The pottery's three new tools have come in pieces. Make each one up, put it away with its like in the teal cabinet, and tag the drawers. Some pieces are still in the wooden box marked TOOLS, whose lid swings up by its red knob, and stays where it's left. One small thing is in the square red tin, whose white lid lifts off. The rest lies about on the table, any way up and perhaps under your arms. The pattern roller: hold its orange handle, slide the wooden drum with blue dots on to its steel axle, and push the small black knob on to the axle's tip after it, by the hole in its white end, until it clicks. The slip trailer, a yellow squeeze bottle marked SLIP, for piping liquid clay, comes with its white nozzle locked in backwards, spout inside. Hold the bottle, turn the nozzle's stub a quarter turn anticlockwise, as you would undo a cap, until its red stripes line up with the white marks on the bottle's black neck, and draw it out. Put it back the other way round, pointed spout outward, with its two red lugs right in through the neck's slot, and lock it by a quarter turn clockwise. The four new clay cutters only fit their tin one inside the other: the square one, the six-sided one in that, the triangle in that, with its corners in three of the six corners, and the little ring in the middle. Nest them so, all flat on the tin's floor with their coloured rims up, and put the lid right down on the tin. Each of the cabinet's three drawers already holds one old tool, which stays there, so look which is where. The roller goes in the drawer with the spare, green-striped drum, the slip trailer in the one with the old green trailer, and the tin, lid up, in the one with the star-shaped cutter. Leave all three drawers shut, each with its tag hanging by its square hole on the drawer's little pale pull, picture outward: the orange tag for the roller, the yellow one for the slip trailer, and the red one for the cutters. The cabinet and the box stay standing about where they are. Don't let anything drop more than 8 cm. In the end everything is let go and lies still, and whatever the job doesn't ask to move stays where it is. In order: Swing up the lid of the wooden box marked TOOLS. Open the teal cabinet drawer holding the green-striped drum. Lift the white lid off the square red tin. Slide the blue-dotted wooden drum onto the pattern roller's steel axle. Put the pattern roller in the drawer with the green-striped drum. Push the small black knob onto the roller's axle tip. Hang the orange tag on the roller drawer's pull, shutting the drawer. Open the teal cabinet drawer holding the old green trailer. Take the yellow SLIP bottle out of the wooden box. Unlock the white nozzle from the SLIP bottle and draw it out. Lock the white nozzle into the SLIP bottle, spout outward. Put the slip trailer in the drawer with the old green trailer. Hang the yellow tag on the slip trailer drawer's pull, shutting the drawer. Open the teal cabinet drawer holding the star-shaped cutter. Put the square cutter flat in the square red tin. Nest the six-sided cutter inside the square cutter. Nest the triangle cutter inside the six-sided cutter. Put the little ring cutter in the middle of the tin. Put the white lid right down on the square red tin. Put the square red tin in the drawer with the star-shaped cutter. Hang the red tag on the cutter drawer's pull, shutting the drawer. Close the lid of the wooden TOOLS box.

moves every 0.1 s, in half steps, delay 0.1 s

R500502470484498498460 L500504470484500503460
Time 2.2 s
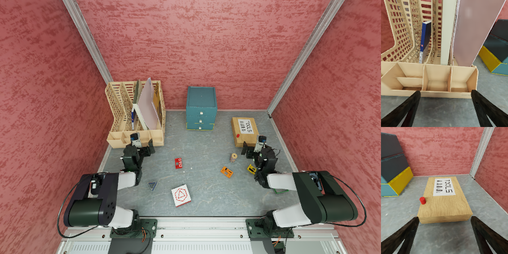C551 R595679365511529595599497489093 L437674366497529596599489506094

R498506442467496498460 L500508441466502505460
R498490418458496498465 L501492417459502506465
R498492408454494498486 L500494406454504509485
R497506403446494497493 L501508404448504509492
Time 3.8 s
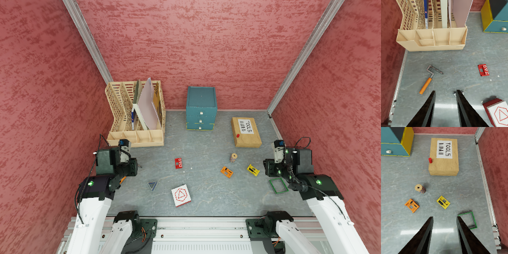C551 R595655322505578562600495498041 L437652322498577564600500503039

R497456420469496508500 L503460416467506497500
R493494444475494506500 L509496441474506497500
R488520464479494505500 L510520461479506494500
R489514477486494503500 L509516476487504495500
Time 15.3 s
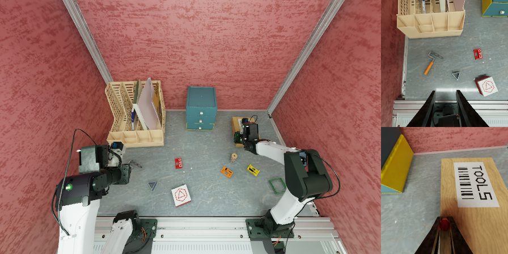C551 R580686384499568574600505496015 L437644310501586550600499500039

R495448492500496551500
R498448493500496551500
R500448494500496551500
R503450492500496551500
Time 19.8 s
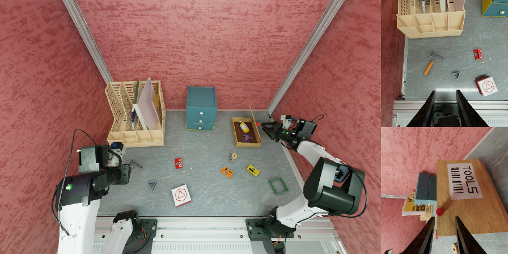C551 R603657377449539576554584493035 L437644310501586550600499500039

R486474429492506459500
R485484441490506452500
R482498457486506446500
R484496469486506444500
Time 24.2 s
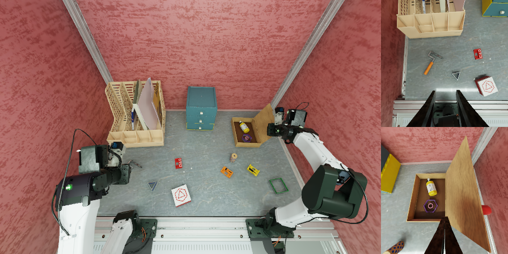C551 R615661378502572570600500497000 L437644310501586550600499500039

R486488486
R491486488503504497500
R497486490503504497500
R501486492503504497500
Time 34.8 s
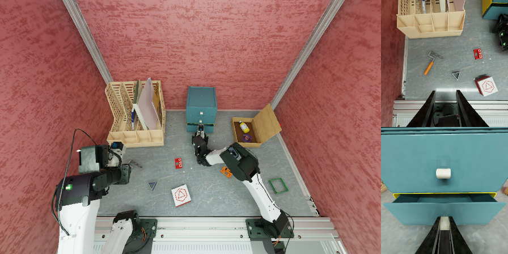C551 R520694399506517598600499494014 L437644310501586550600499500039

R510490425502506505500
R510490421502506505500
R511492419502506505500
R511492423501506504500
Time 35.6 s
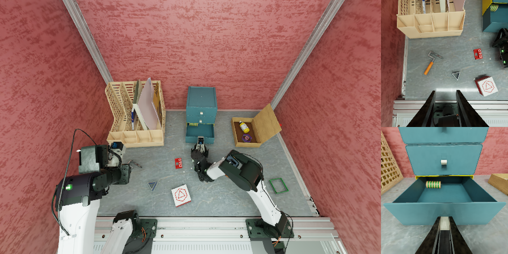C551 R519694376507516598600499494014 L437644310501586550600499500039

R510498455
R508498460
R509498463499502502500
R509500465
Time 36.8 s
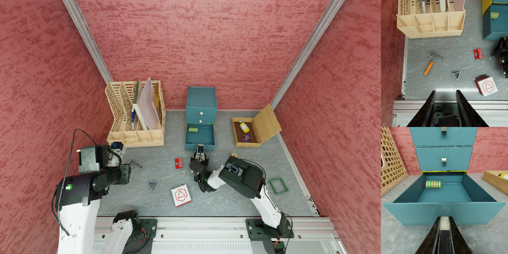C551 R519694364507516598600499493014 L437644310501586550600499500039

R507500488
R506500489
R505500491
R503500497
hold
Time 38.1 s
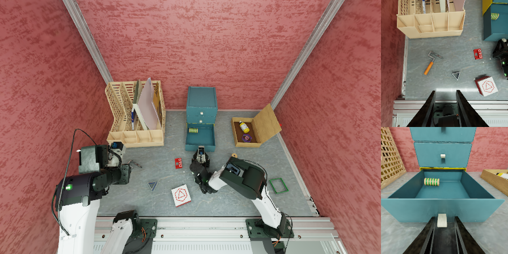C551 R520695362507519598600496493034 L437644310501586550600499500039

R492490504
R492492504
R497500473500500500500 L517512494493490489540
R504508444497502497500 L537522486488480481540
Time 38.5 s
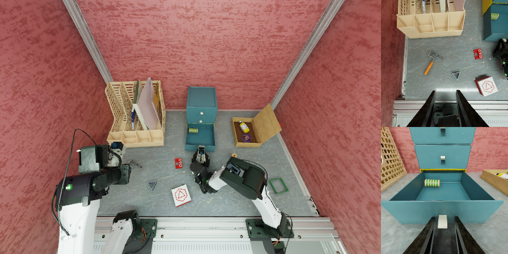C551 R520694362507518598600498493034 L437644310501586550600499501049

R507512441495504496500 L538524484487480478535
R527504438488502487500 L546534479479476477515
R550498446482502480500 L554540475475474476507
R567492444477502477500 L571546475471478474500
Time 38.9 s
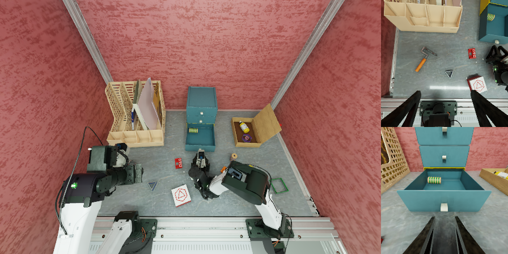C551 R520693354506520598600496495034 L444647309507588546599489505092

R569486444475502476500 L572550473468474478500
R573492446471500474500 L568548476468472482500
R579498446466498471500 L570546477469472486500
R561512456471498474500 L546534485476472489500
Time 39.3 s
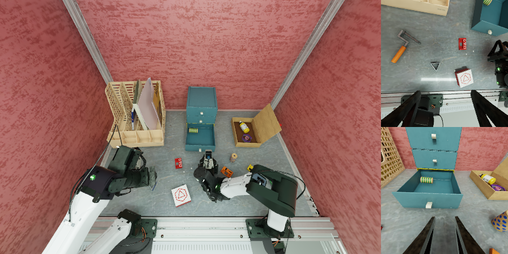C551 R530684347508527596599491494034 L458653305517593533597479510092

R563516457467498473500 L547532487479472494500
R570518453463498472500 L554534486478472496500
R583510447461498473500 L571540479475478497500
R570510455468498478500 L552536487479478499500
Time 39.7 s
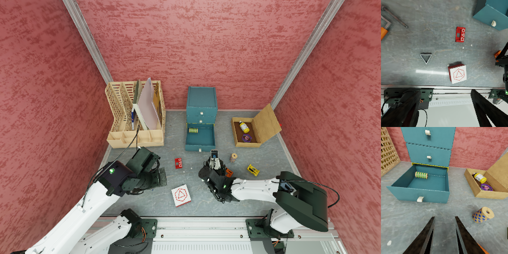C551 R538679341509537592599485496034 L468658302518596522596477519092

R572514454464498476500 L550536486480476501500
R579520448460496475500 L556538482481476506500
R587510442456496475500 L568540476478478509500
R571510451465498479500 L549532484483480506500
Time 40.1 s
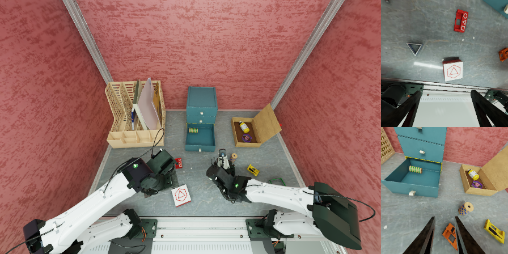C551 R547674336510547588598481499034 L478664299515598512594482527092

R570514449461498477500 L549528488488482509500
R569510446458496480500 L557524485490486509500
R576492445457496484500 L570530479489490513500
R559490456466498489500 L552526487491490512500
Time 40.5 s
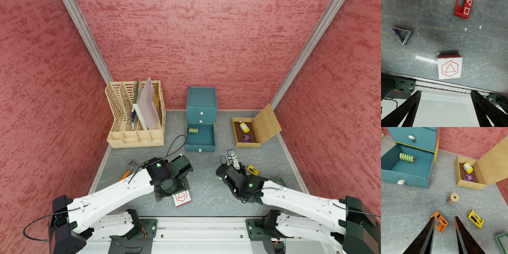C551 R557671330512558580597477502034 L488670296509600504594490533092

R557494450464494489500 L527530491495492509500
R561498444458492487500 L509532493497494509500
R571488439455492490500 L506546489496498511500
R552492451465492491500 L498542489495500513500
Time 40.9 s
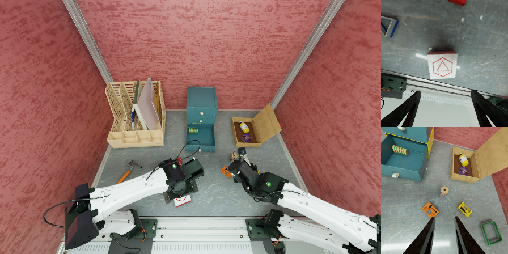C551 R566666325512568572598479504034 L495675295506600502594494535092

R548494445464488493500 L491530490496498511500
R552494440459486496500 L488512493499498508500
R556480440460486500500 L486508493499498508500
R559466445463488508500 L484510492497498509500
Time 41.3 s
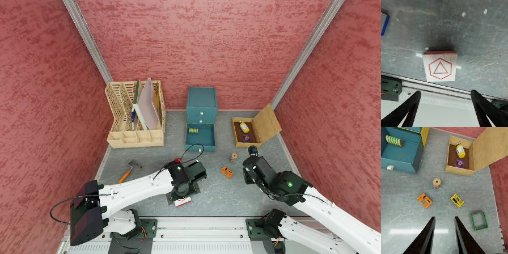C551 R575660319509577564598482507034 L496678295505600501594495534092

R552468445466486511500 L481508493497498509500
R545474446467486514500 L483508494497498509500
R518490456471482509500 L485506494499500508500
R511494466478484509500 L489506496498500506500
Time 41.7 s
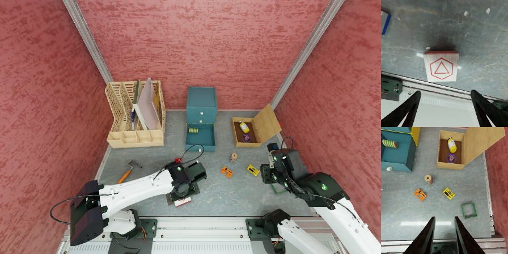C551 R587651314506582557600491503034 L495679295504600500594496535092

R507500475481488506500 L492504497
R518494481485496507500 L496500499
R516492487487498506500
R509494488490496505500
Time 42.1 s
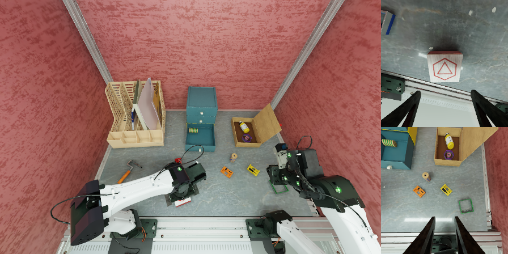C551 R591649311504584554600494502034 L494680294502600500594499535092

R503500491490494505500
R503502492488494504500
R502500494490496505500
R504498495490498505500
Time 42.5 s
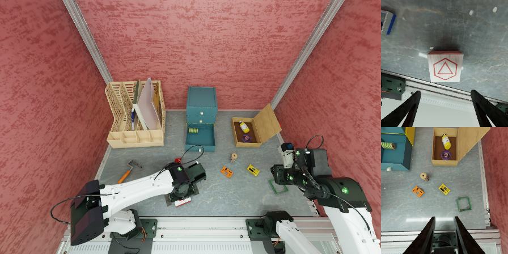C551 R594647310504584554600496499034 L494680294501600500594499535092

R504500495490498505500
R499502496490496505500
R493506495490492505500
R489508496490492503500
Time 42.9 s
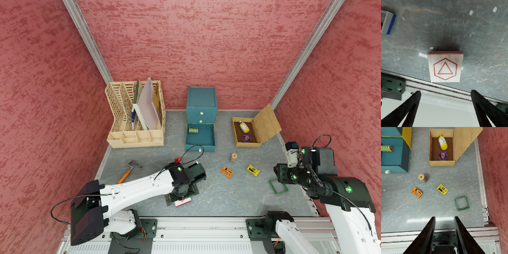C551 R596645310505584554600497497034 L494680294501600500594499535092

R489508496490492503500
R491508497492494504500
R492508497492494504500
R492506497492496504500
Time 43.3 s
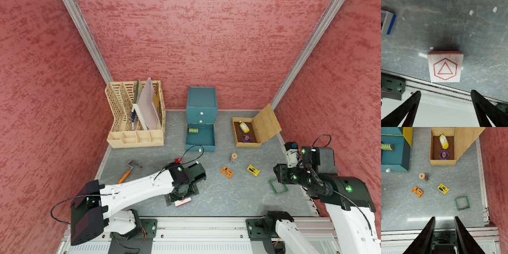C551 R596646310504585553600497498034 L494680294501600500594499535092

R494504498495496502500
hold
hold
hold
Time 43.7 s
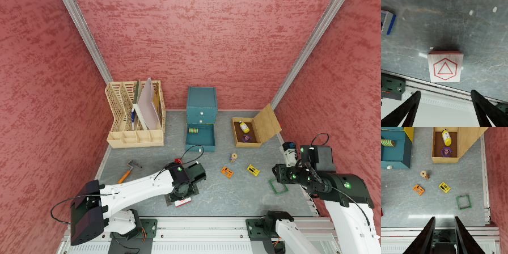C551 R595646310501587550600498500034 L494680294501600500594499535092

hold
hold
L504518512503502499500
L507532522504504495500
L508534520504504495500
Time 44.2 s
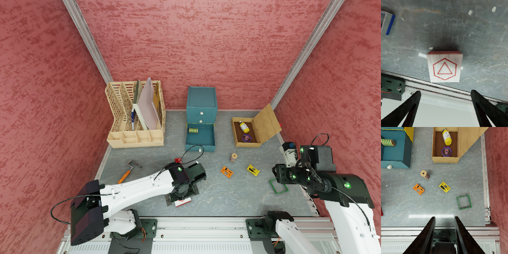C551 R595647310501587550600498501034 L494680294502600500594498534092

L499540521503500499500
L499536519
L496538518
L495530513500500500500
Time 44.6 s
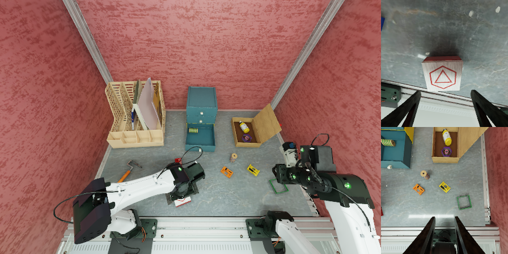C551 R595646310501587550600498501034 L494685296502600500594498533092

L496526511
L497524509
L495526507499498502500
L495526507
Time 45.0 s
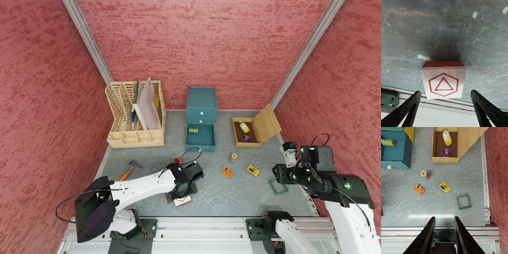C551 R595646310501587550600498501034 L493689298502600500594498533092

L495526507
L493522506
L494516504
L499510504
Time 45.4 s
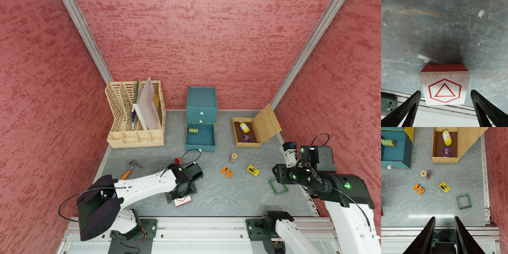C551 R595646310501586550600498501034 L493691298502600500594499533092

L497508503
L497508503
L496508501
L497508501
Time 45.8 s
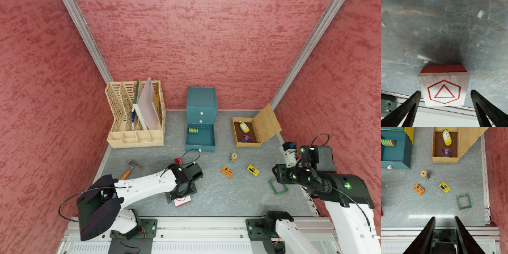C551 R595646310501586550600498501034 L493692298502600500594498533092

L497504501
hold
hold
hold
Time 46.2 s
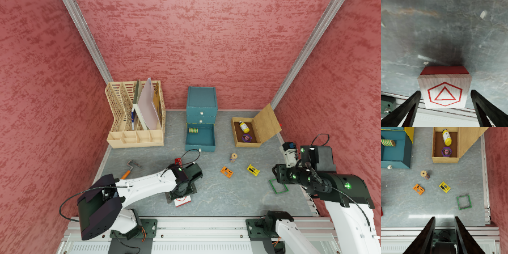C551 R595646310501586550600498501034 L493692299502600500594499534092

hold
L500500500500500500460
L500500500500500500460
L500500500500500500460
L500500500500500500460
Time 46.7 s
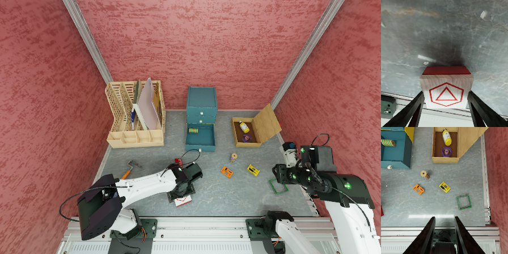C551 R595646310501586550600498501034 L493692299502600500594499534077

L500500500500500500460
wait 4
L493470495499502504490
L488440491495504507490
L516438502498512506490
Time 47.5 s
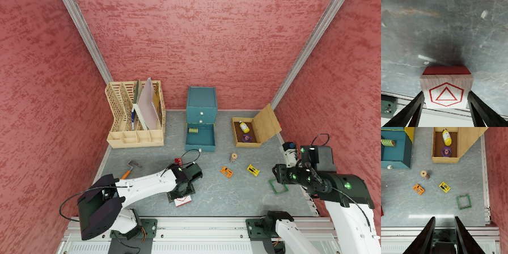C551 R595646310501586550600498501034 L492692298500600499594500534077

L550448514500518500490
L571468522503524499490
L553488513499520502490
L555496512499522502490
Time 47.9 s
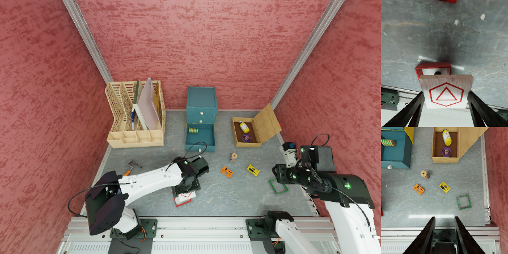C551 R595646310501586550600498501034 L498685301501600500596499529077

L563498514501524503490
L580498519502528501490
L588500522503528499490
L585500523503526499490
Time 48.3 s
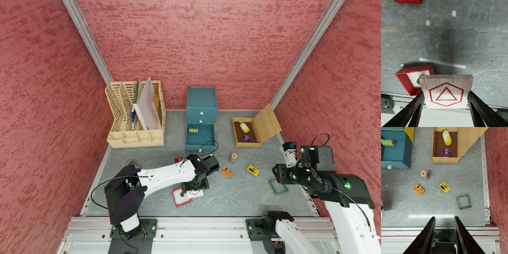C551 R595646310501586550600498501034 L510687305500600499599500517077

L581500523503524499490
L558498515503520499490
L542510507502514501490
L531520503502510501490
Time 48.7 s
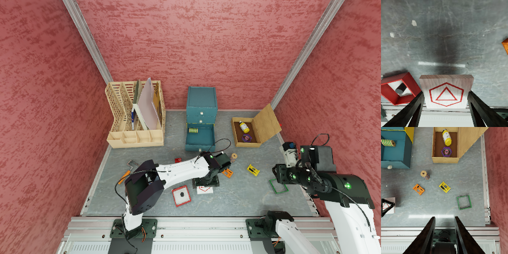C551 R595646310501586550600498501034 L522688309501600499600499507077

L534526506502508501490
L530518505503506499490
L526514505504504495490
L520510503504504495490
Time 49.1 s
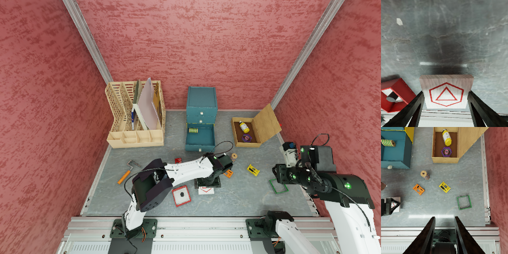C551 R595646310501586550600498501034 L524693309499600498600501505077

L517512500504504495490
L511518498
L508516496
L507518494
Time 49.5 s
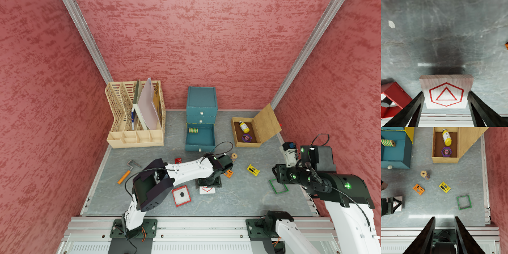C551 R595646310501586550600498501034 L526695310501600499600499505077

L505518493
L503522492501502503490
L505516493
L506512496
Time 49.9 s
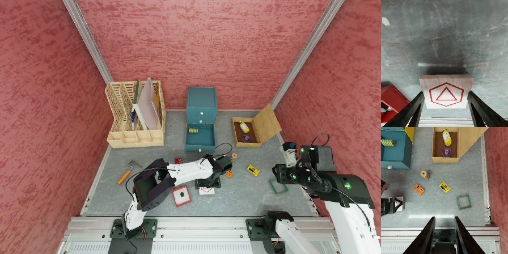C551 R595646310501586550600498501034 L525697310501600499600499505077

L506506496
L506504496
L504504495
L504504495
L503504497
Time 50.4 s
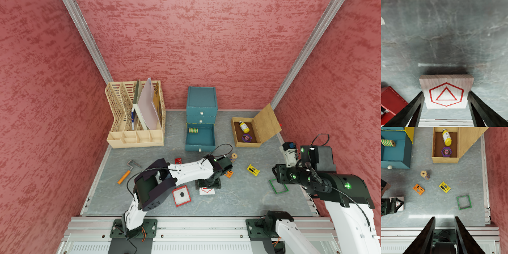C551 R595646310501586550600498501034 L526698310501600499600499504077

hold
hold
hold
L500500500500500500517
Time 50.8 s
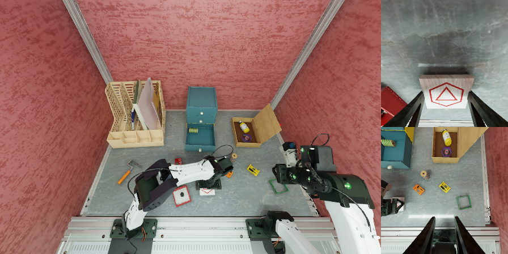C551 R595646310501586550600498501034 L526698309500600500600500503077

L500500500500500500517
L500500500500500500515
L500500500
hold
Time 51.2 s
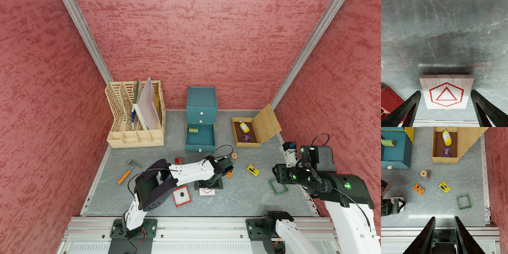C551 R595646310501586550600498501034 L526698309500600500600500503092

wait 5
L497488497499500502500
L491476495499500504500
L491462495
L497448497499498502500
L483434494501490498500
L464426487502482494500
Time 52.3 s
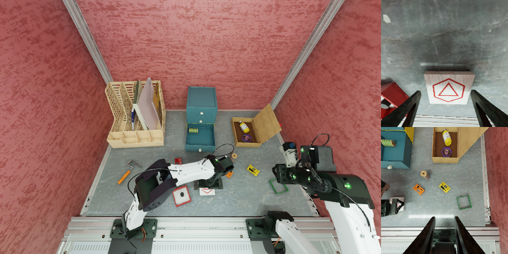C551 R595646310501586550600498501034 L525696309498600499600502504092

L437434475503474492500
L418448468502470494500
L417468470502470494500
L423480472501472496500
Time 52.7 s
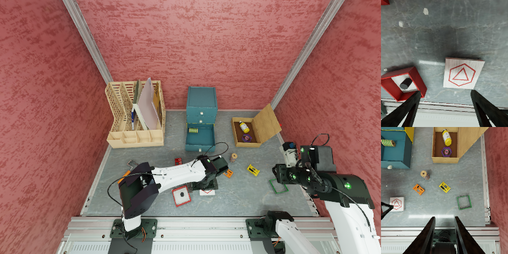C551 R595646310501586550600498501034 L516688304499600500599501513092

L430484476501474496500
L437482481502476494500
L447482487502478494500
L468484495502484494500
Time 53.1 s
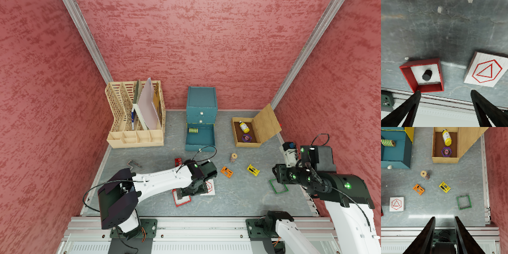C551 R595646310501586550600498501034 L504687299498600499597502523092

L474486497502486494460
L472490494501488496460
L469490493499488496470
L472486494501490496490
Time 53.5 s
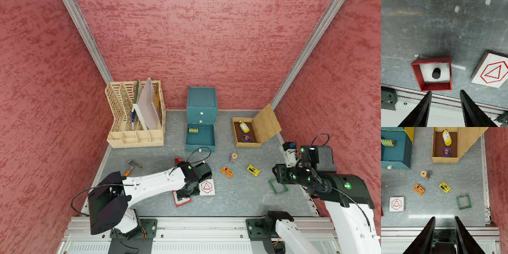C551 R595646310501586550600498501034 L499687298499600499596501528051

L476488496501492496495
L477490494499492496500
L477490494499492496500
L476490496499492496500
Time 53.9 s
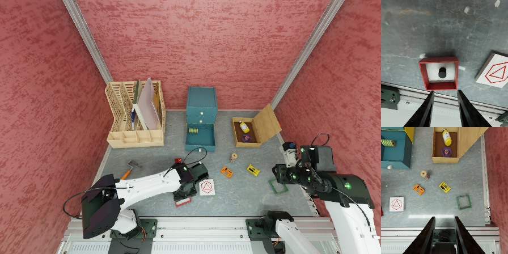C551 R595646310501586550600498501034 L496687297499600500595501530044

L482488496499492496500
L487490495499494497500
L491492497499494497500
L491492497
